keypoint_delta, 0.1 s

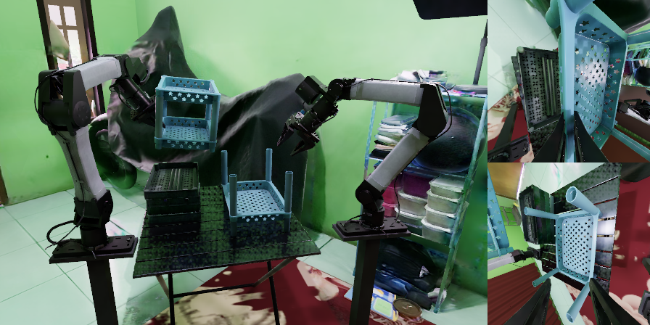R 138 278 1011, -62 77 14, 78 60 14, 55. L -276 222 1080, 48 80 36, 84 -54 10, 12. Camera 504, 0 31 95, 100 0 0

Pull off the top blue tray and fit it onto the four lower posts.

R478461503501498502480490496 L482524507490516474509502476
